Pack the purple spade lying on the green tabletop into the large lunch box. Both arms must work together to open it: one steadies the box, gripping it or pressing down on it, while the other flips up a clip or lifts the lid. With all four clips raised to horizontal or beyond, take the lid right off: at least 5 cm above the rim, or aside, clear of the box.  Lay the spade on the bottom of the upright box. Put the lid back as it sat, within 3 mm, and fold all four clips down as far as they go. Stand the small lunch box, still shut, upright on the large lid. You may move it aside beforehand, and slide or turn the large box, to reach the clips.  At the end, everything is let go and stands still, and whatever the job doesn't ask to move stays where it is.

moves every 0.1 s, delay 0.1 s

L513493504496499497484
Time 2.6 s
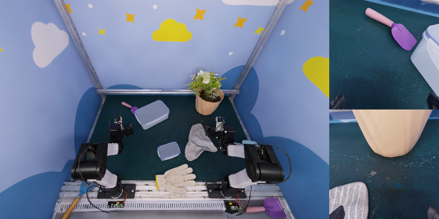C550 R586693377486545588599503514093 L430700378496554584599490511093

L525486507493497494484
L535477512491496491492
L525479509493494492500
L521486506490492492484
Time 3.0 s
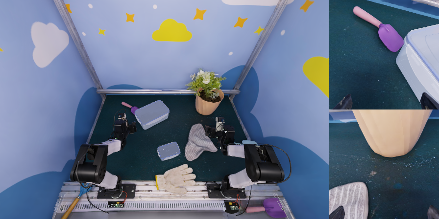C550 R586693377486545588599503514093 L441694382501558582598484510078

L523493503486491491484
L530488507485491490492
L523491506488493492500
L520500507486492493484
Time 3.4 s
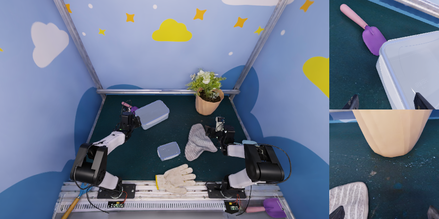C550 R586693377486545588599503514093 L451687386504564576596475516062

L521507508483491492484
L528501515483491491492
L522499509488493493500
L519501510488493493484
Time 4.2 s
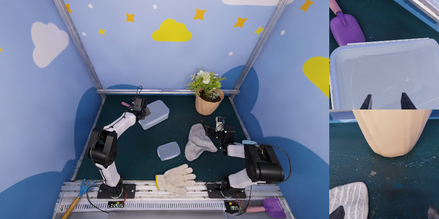C550 R586693377486545588599503514093 L467685399508579561588466532031

L524507514486495492484
L529506522486495491492
L525507515487496492500
L521509508487496493484
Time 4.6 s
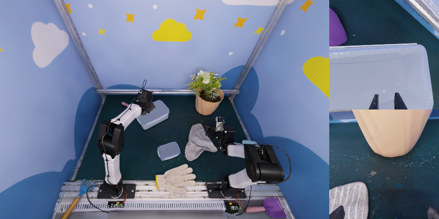C550 R586693377486545588599503514093 L476684407513583554584461539016

L517510504487496494484
L517509506489497495500
L515510504490497496500
L512510501490498497500
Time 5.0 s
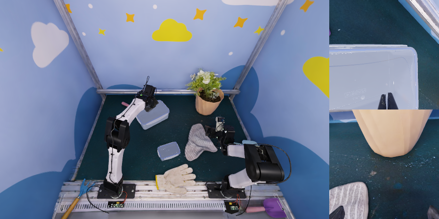C550 R586693377486545588599503514093 L481684411517586549580459544000

L510509500491498497500
L509508500492499498500
L508509499493499498500
L509509500493499498500
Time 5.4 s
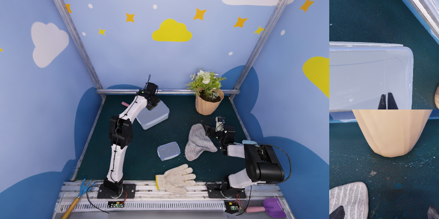C550 R586693377486545588599503514093 L483684413519587545578459547000

L509509500493499498500
L508509499494499499500
L505510496495499500500
L503510494495500501500
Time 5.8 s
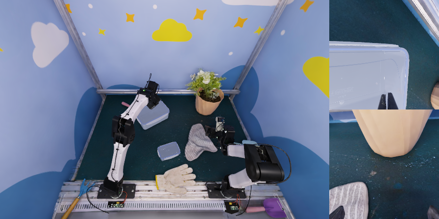C550 R586693377486545588599503514093 L485684414520588543577459549000

L503508496496500500500
L502508497497500500500
L502508498
L502507498
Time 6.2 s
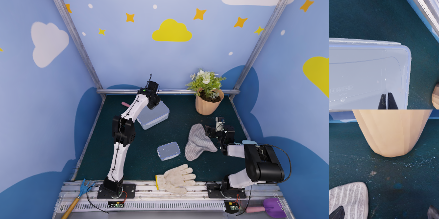C550 R586693377486545588599503514093 L485684414520589542577459550000

L502506498
L501503499
hold
L500497501
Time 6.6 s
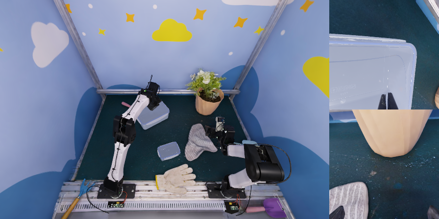C550 R586693377486545588599503514093 L486687413520590539577461550000

L500497501
L500498501
L499498500
hold
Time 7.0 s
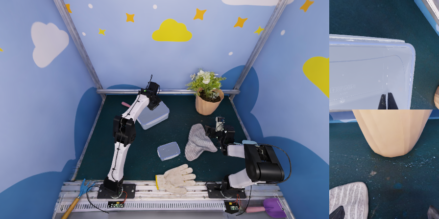C550 R586693377486545588599503514093 L486686413520590540577461550000

hold
R487496498497497506500 L499505500
R474493496494494511500 L499510500
R463488494491492516500 L499514500
R456482495491490519500 L500513501
R455483494489490521495 L500508503
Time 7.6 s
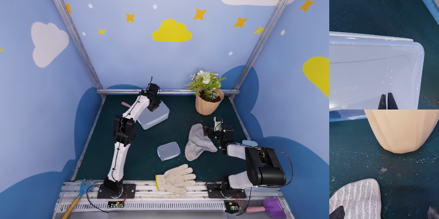C550 R579691376476548584597514519093 L485691412519591538577463551000

R455488491487490522495 L501505503503500499500
R455489490486490522495 L498511497499500501500
R454488490487490522500 L495519490494500503500
R454485490487490522500 L493529482489500505500
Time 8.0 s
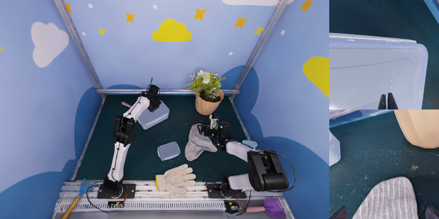C550 R567689375459551575590535525087 L486692413520590539577461550000

R454482491488490522500 L490539476485500506500
R454481492488489522500 L491539468478500508500
R455482493488489522500 L492538460471501511500
R456486496487489522495 L492537450470502511500
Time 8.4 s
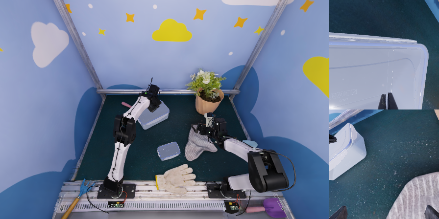C550 R554685374442548566578555529087 L486692413518591536577464552000

R458490498487489522495 L492536439472503510500
R460492503487489522495 L491535429474503509500
R471491503492492516500 L490535436475503509500
R472488508493492517500 L490535437476503509500
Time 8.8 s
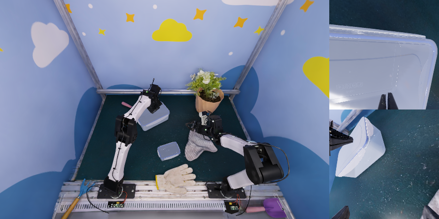C550 R544687374429545554565572525080 L486692405516595528580471553000

R471487512494491518500 L490534440478502508500
R468489519492489521500 L489534432477502508500
R468492523492488522500 L489534433477502509500
R469492525492487522500 L489534439478502509500
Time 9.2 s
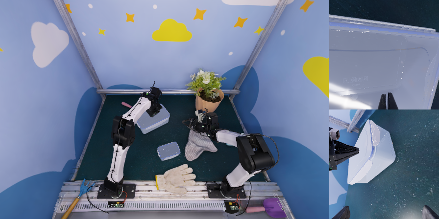C550 R537688380419537545550584521080 L486692397515596523581474553000

R500500500500500500500 L500500500500500500500
R500500500500500500500 L500500500500500500500
R503498496 L501501507
R498497505 L500505501
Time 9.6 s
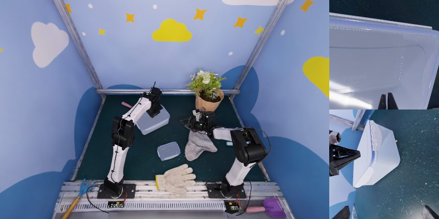C550 R535690381416535542546587519080 L487691397516596524581474553000

R498498504 L498505500
R498498504 L498505500
R498497504 L499505500
R498497504 L499505500
R498497504 L499504500
R499498502 L499502500
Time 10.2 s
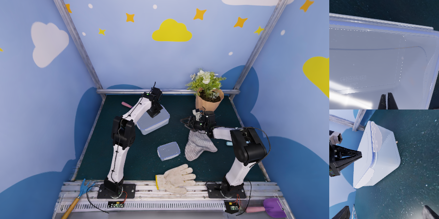C550 R535690382416535542546587519080 L487692397516596523581474553000

hold
hold
hold
hold
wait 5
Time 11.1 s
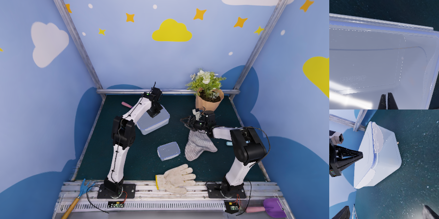C550 R535689382416534542545587520080 L487692397516596523581474553000

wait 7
R492499513499499504500 L501488502503500499500
R484498525497498509500 L503474504506499498500
R480496532496498511500 L503465506508499497500
R476494532495497513500 L502467506508499497500
R474491532495497515500 L501472505507499497500
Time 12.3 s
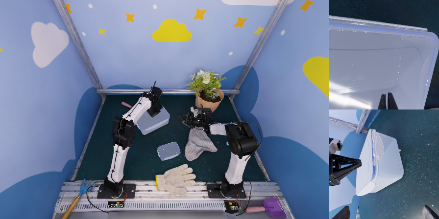C550 R531691392413528540538591518080 L487690398516595525581472552000

R475492530495497514500 L500476502505499498500
R475495530494497515494 L500476502505499498500
R476495529494497515494 L500476503506499498500
R477495528495497514500 L500478503506499498500
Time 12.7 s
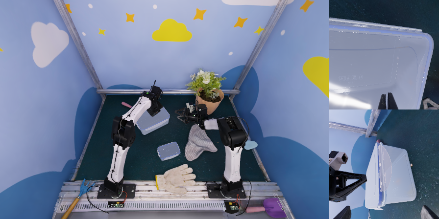C550 R523691404409517536524596516075 L487689398516595525580472553000

R484495517496498510500 L500479503505499498500
R486495514496498509500 L500481503505499498500
R487495513496498508500 L500485502504499499500
R487498514496498507500 L500492502
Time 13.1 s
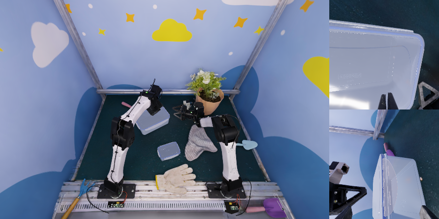C550 R519691410407509534515598514075 L487684398518594528580469552000

R488501511496498506500 L500498502
R490501508496499505500 L500501502
R491500507497499505500 L501502502
R492500507497499504500 L501501502
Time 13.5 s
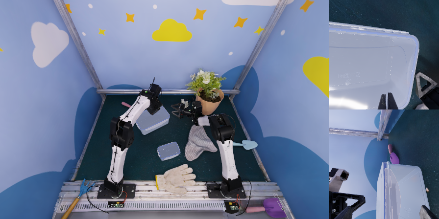C550 R516692414406505533510599512075 L487683398518594530579469552000

R492500507497499504500 L501501501
R492501507497499504500 L501502501
R493501505497500503500 L501503500
R495502502498500502500 L500503500
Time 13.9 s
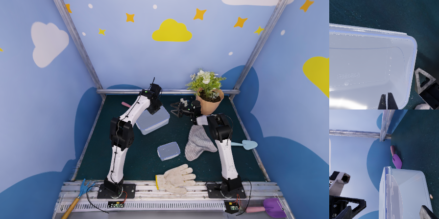C550 R515692417405503532506599511075 L487683399518594530579468552000

R496501500 L500503500
R497500500 L501503500
R497501500 L501503500
R497502500 L500504500
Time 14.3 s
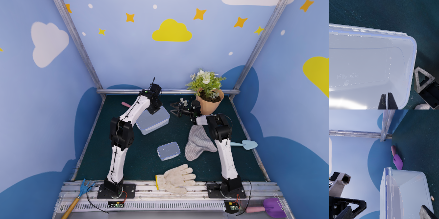C550 R514692417405502532506599511075 L487683399518594531579468552000

R497502500 L500504499
R498502500 L500505499
L500505499
L500505499
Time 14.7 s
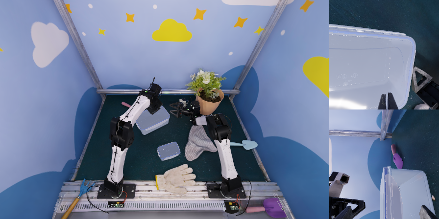C550 R513693416405502531505599509075 L487682399518593531579468552000

R501499502 L500504499
L500504499
L500504499
L500504499
L500504499
L500503499
L500502499
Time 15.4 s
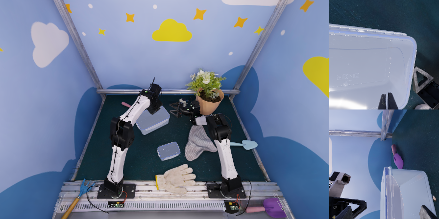C550 R513692416405502531505599510075 L487683399518594530579468552000

L500502499
L500502499
L500502499
hold
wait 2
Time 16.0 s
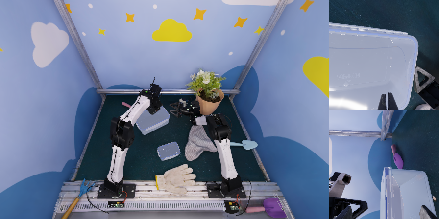C550 R513692416405502532505599510075 L487684399517594530579469552000

hold
R495503497 L500505501
R490506494 L500510501
R486508491499501500500 L500514501
R482511488 L500513503
R481512486499500501495 L501509504
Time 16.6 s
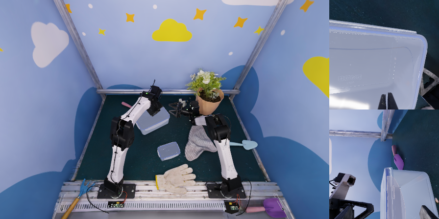C550 R510692416405502532505599511075 L487689398517595528580470553000

R482511485498500500495 L501506505
R485511487498501500493 L501505504
R488510488498501500495 L500504504
R493507492499501500494 L498510497498500501500
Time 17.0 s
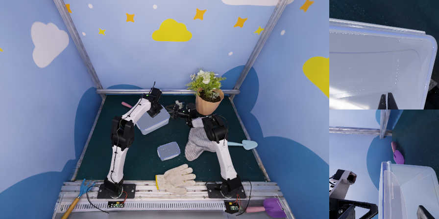C550 R505694412405502532505599510066 L487692398517594528580470553000

R497506494 L495517491494500502500
R498504494 L491529482488500505500
R498502493 L487541473483500507500
R498502493 L487541473483500507500
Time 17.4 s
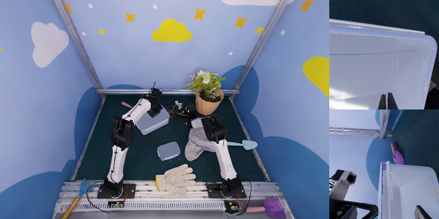C550 R504695412406502533505599510063 L487692399517594529579470552000

R498498493499499501495 L487540474484500507500
R498493494500499501495 L488540474484500507500
R497477494506499503493 L487540474484500507500
R497463495511498505495 L487540474484500507500
R496456495513498505500 L487540474484500507500
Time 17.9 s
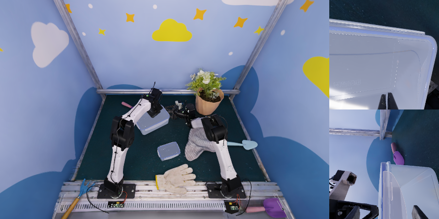C550 R505694413406500534505599512055 L487692399517594529579469552000

R497445495517498507495 L488540474484500507500
R497430495523498508495 L488540474483500507500
R497429495523498509500 L487540474483500507500
R500429497524499509500 L487540474484500507500
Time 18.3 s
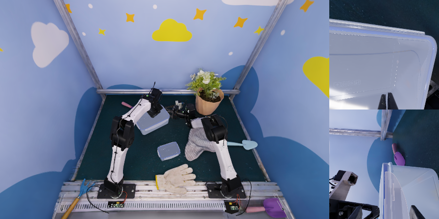C550 R505694413406501534505599511051 L487692399517594529579469552000

R500429497524499509500 L488540474483500507500
R500429497524499509500 L487540474483500507500
R503428499524499508500 L487540474483500507500
R502428499524499508500 L488540474483500507500
R503429500523499508500 L487540474484500507500
R503429499523499508500 L487540474483500507500
R503430499523498508500 L487540474483500507500
R502432498522497507500 L487540474483500507500
R504433499521497507500 L487540474483500507500
R505435499519497506500 L487540474483500507500
R506437500517497506500 L488540474483500507500
R507439501515497505500 L487540474483500507500
R508445501509498503500 L487540474483500507500
R509451501504498502500 L487540474483500507500
R513453504502499501500 L486540474484500507500
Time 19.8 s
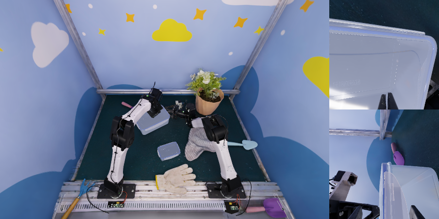C550 R505694413406504534506600507051 L488692399518594529579469552000

R518455506502499501500 L486540475484500508500
R518458507508496496500 L485540475484500508500
R516460507514493491500 L485540475484500508500
R510465504518490486500 L485540475484500508500
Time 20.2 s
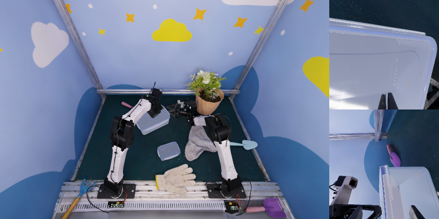C550 R510692415406510533512599503051 L488692399518594529580469552000

R505473500518490482500 L485540474483500508500
R500485495516489480500 L485540474483500508500
R500505490511490477500 L485540474483500508500
R499521486506491476500 L485540474483500508500
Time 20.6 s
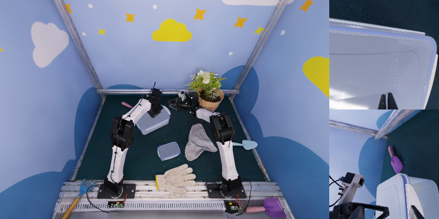C550 R511681419406519529527593527050 L488692399518594529580469552000

R500527485504492474500 L485540474483500508500
R499527486505492474500 L485540474483500508500
R496526485505492474500 L485540474483500508500
R496529484501494480500 L485540474483500508500
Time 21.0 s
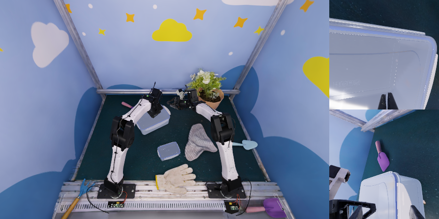C550 R510680419411536527544581539050 L488692399518594529580469552000

R497535484497496486500 L485540474483500508500
R498536485494498491500 L485540474483500508500
R498533487493499494500 L485540474483500508500
R498531488493499496500 L485540474483500508500
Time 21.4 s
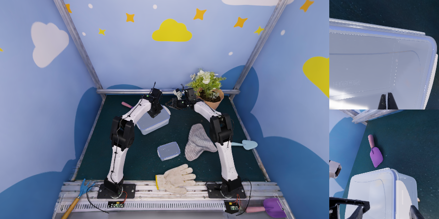C550 R508682417414543526551575542050 L488692399518594529580469552000

R500528488493499497500 L485540474483500508500
R502525490493499497500 L485540474483500508500
R502522492494499497460 L485540474483500508500
R501521492494499498460 L485540474483500508500
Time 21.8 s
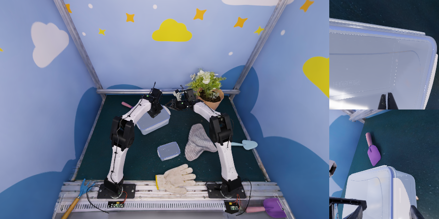C550 R508684416414545526551575541030 L488692399518594529580469552000

R501521492494499498469 L485540474483500508500
R501520492494499498489 L485540474483500508500
R501520492494499498500 L485540474483500508500
R501520492494499498500 L485540474483500508500
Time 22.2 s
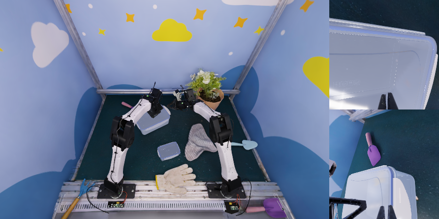C550 R508685416414545525552575541000 L488692399518594529580469552000

R501518493494499498500 L485540474483500508500
R500514495496499499500 L485540474483500508500
R500506497 L485540474483500508500
R499500498 L485540474483500508500
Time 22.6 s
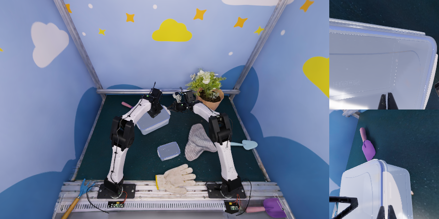C550 R508690414415548523553576537000 L488692399518594529580469552000

R499496499 L485540474483500508500
R499496499 L485540474483500508500
R499496500 L485540474483500508500
R499496500 L485540474483500508500
R499496500 L485540474483500508500
R499496500 L485540474483500508500
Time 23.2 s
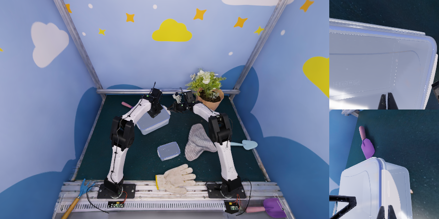C550 R508690414415548522553576537000 L488692399518594529580469552000

R499496501 L485540474483500508500
R499497501 L485540474483500508500
R499497501 L485540474483500508500
R499497501 L485540474483500508500
R500497501 L485540474483500508500
R500497501 L485540474483500508500
R500497501 L485540474483500508500
R500498500 L485540474483500508500
R500497500 L485540474483500508500
R500498500 L485540474483500508500
R500498500 L485540474483500508500
L485540474483500508500
L485540474483500508500
L485540474483500508500
L485540474483500508500
L485540474483500508500
L485540474483500508500
R505494500500501500522 L485540474483500508500
R510489501500501500522 L485540474483500508500
R511497502500501500537 L485540474483500508500
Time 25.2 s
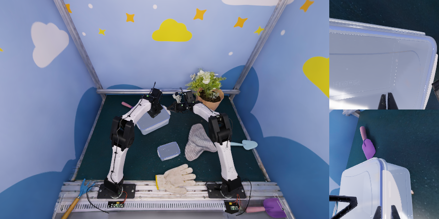C550 R508690414415547522552576538021 L488692399518594529580469552000

R511506502500501500523 L485540474483500508500
R504510498500501499523 L485540474483500508500
R498513495499501499513 L485540474483500508500
R492508494500501499507 L485540474483500508500
